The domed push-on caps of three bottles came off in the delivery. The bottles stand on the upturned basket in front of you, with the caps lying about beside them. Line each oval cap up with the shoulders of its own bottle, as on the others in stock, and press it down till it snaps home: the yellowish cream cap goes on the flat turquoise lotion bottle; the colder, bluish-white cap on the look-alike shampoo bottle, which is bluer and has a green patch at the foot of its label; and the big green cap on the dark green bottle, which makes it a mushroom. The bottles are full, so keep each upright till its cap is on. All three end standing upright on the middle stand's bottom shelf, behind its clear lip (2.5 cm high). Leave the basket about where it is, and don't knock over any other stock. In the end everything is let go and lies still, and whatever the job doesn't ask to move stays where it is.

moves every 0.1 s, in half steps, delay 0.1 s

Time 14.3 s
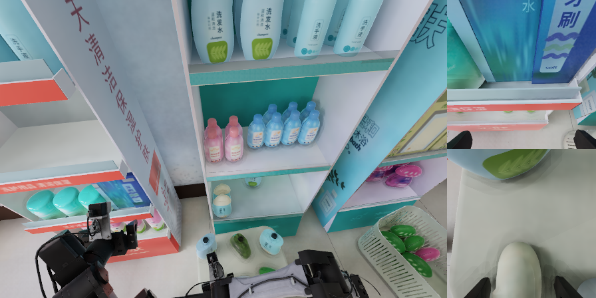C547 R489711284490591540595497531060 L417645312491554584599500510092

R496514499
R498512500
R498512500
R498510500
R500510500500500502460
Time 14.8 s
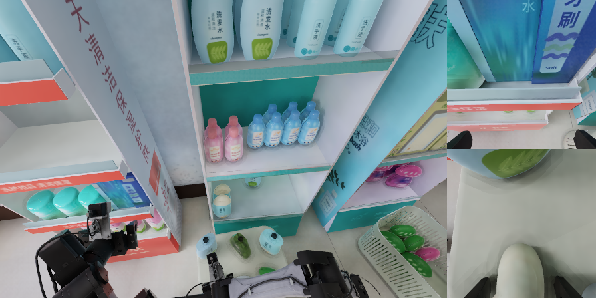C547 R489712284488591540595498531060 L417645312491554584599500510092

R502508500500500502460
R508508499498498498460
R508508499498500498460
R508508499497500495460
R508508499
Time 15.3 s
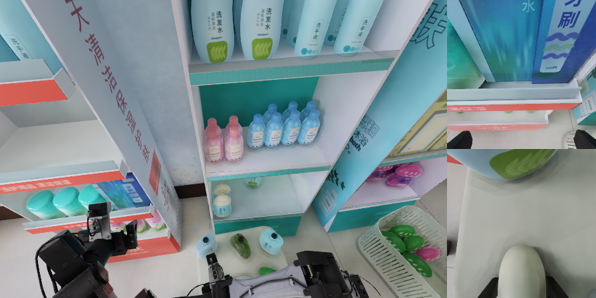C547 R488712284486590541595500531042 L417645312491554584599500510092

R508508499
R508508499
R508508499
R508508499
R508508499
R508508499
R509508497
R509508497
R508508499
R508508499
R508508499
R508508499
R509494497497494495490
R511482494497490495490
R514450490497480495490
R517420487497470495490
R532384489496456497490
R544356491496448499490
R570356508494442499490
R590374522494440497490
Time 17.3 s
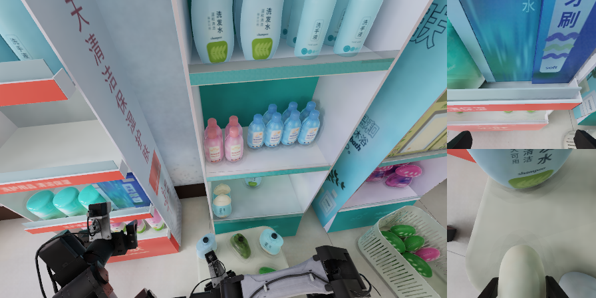C547 R491699284479590539588500548042 L417645312491554584599500510092

R610398535495438493490
R616408547497438493490
R614410544497436495490
R611410540497434495490
R606414533497434495490
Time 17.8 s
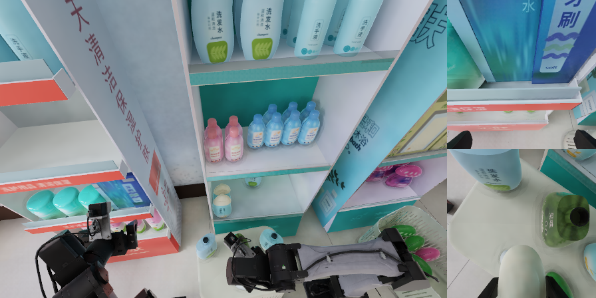C547 R513678295468590530567499574042 L417645312491554584599500510092

R605422528495434495490
R586456517495446495490
R564482507494458497490
R541498495492466499490
R527500495492474501490
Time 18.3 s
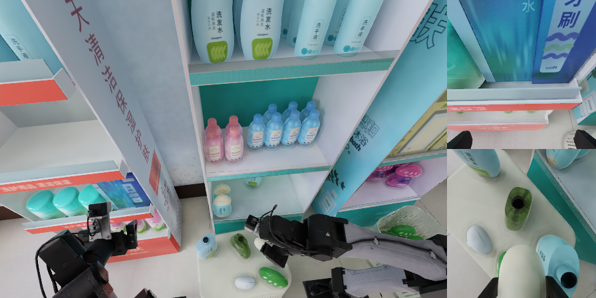C547 R527671304466591524551496586042 L417645312491554584599500510092

R519490495493480507490
R512488492494484509490
R508490491496488511490
R504492490496492511490
R501492496496496513490
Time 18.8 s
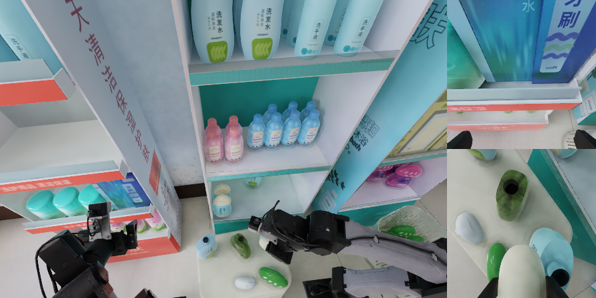C547 R532674305469593520545495589042 L417645312491554584599500510092

R494486497497496516490
R490480496497494518490
R485474493499494520490
R485470493499494520490
R485470493499494520490
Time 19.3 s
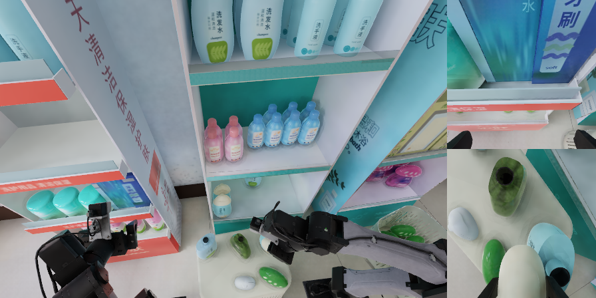C547 R533677305471594520546495589042 L417645312491554584599500510092

R485472493499494518490
R485472493499494518490
R487476496499494516490
R489482496498496510490
R492490499499498506490
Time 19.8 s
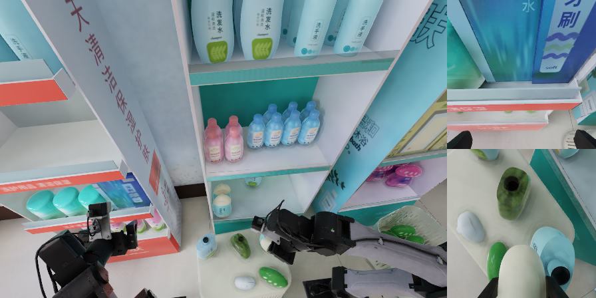C547 R532674305464592519544499590042 L417645312491554584599500510092

R494494499
R496494501
R498496502
R498496502
R498496502
R498496502
R498496502
R498496502
R498496502
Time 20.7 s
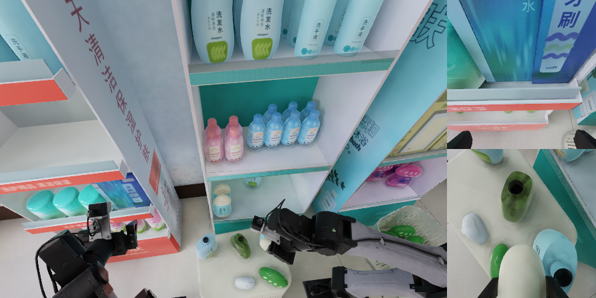C547 R531673304463591518544500590042 L417645312491554584599500510092

hold
hold
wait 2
R507506516500510498490
R515508531500518498490
R522510547500528498490
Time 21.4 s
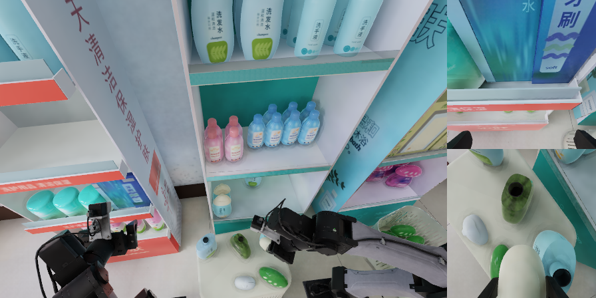C547 R532673306463591519546500589042 L417645312491554584599500510092

R527510553498534500490
R525514545498530498490
R520520534500526498490
R513526519501516496490
R512532512501512496490
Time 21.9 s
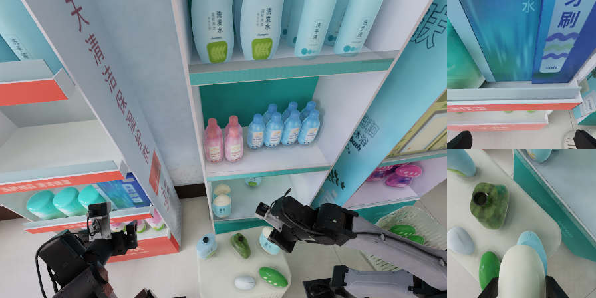C547 R534673313464590524558501582042 L417645312491554584599500510092

R513540508499508494490
R515544509499508494490
R513542506501508494490
R511542506501506496490
R511540506501506496490
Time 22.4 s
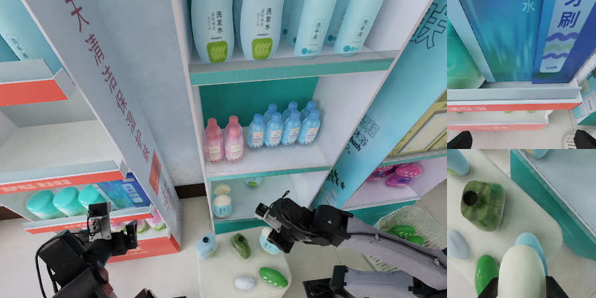C547 R535677314466591524559501580042 L417645312491554584599500510092

R511540506503506496490
R514540502501506496490
R516542501499506494490
R525556494493506484490
R532570489488506478490
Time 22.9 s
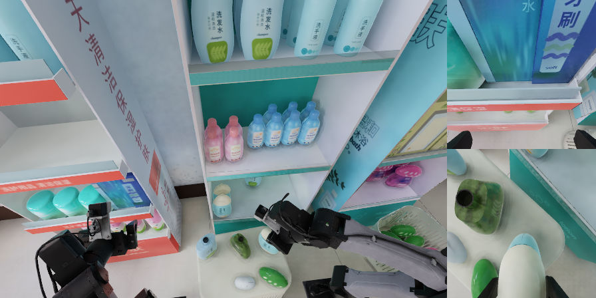C547 R534680314464590525560502580042 L417645312491554584599500510092

R540582483484504473490
R547594476481504468490
R552602472478504466490
R558606468476504461490
R561606464474504461490
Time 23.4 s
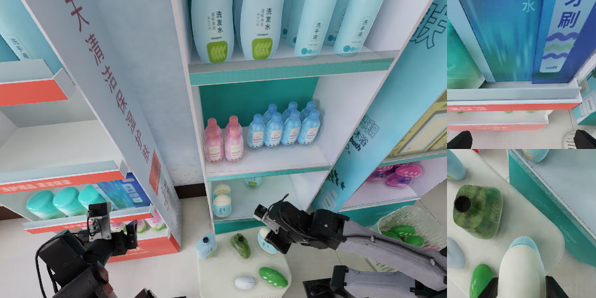C547 R533681315463589526560501580042 L417645312491554584599500510092

R563606464474504461490
R549570474481504470490
R537534484489504480490
R530518489495504485490
R523504496498504489490
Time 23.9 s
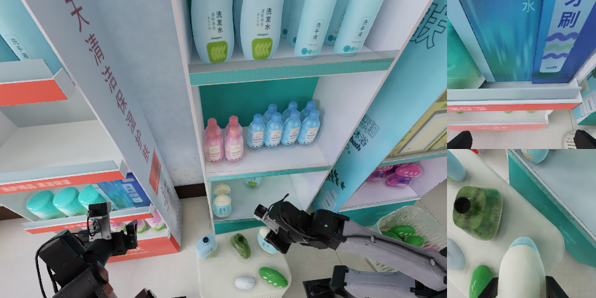C547 R533681315463589527560501580042 L417645312491554584599500510092

R521508494496504489490
R524512492496504489490
R524514492494504489490
R522514492494504489490
R524514492494504489490
R522514492494504489490
R521512494496504489490
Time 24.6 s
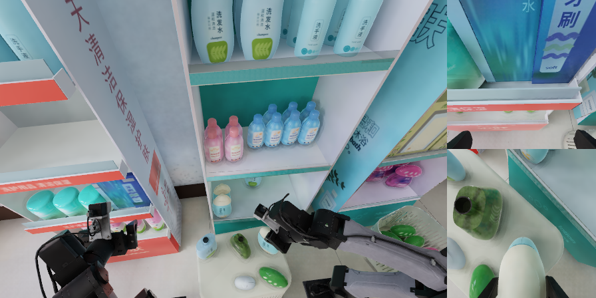C547 R533680315463589527560501580042 L417645312491554584599500510092

R519512495495502491490
R517512495497502491490
R513512496497502491490
R513510496497500493490
R511510496497500493490
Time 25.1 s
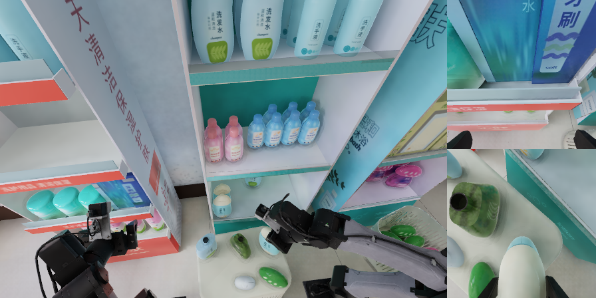C547 R535680315465590527562501579042 L417645312491554584599500510092

R509510495
R507510495
R507508497
R505508497
R503506496
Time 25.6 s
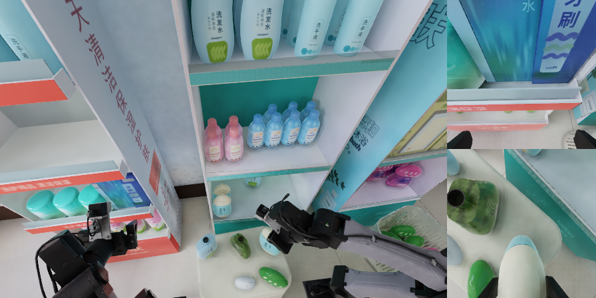C547 R536681314467591526562500579042 L417645312491554584599500510092

R496500501
R496500501
R496500501
R496500501
R496500501
R495500503
R496500501
R496500501
R496500501
R495500503
R496502501502500502526
R496502501502500502526
R496504501505500507523
